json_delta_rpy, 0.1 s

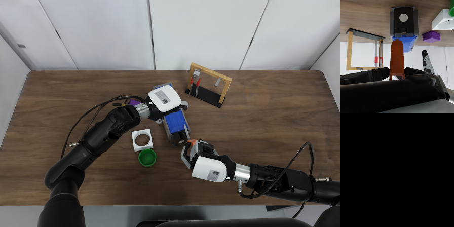R 317 -48 167, 86 18 -48, -20 98 1, 23, tips -46 136 168, -42 174 165, -39 123 101, -55 122 97, -76 121 92. L 439 15 126, 3 -17 -98, 39 -91 17, 86, tips 34 101 180, 32 208 174, 27 120 107, 46 120 106, 66 124 106. Camera 71 40 828, 47 -2 -88, -4 -100 0

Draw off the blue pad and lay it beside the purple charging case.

{"right": {"position": {"x": -4.5, "y": 1.3, "z": -4.0}, "rotation": {"roll": -0.6, "pitch": 1.1, "yaw": 0.8}, "grip": 0.00}, "left": {"position": {"x": -1.5, "y": -2.8, "z": -0.5}, "rotation": {"roll": 2.0, "pitch": -0.3, "yaw": -1.2}, "grip": 0.87}}
